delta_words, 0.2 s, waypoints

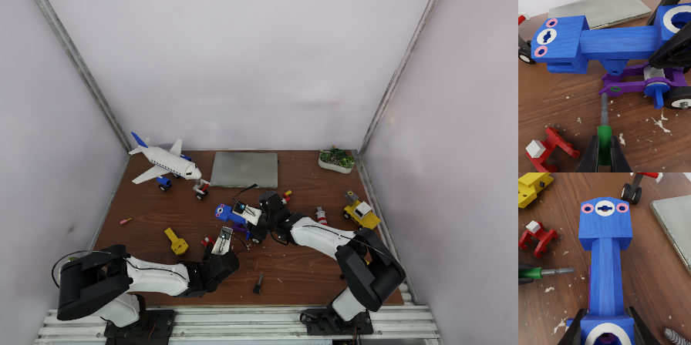R -35 798 421, -61 69 39, 37 -19 91, 36. L -113 838 353, 15 51 85, 96 14 -25, 12. Camera 896, 0 78 63, 100 -1 0

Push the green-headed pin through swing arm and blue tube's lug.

R right 0 tipaway 0 close 15 L right 0 tipaway 0 close 12
